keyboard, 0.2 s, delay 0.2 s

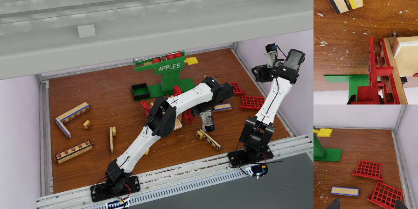R 454 843 973, -24 51 83, 96 -1 28, 65. L 187 1038 901, -26 87 41, -90 -7 -43, 21. Camera 1164, 1 74 67, 100 -1 0

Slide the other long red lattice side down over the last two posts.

L> a4 s2 x21
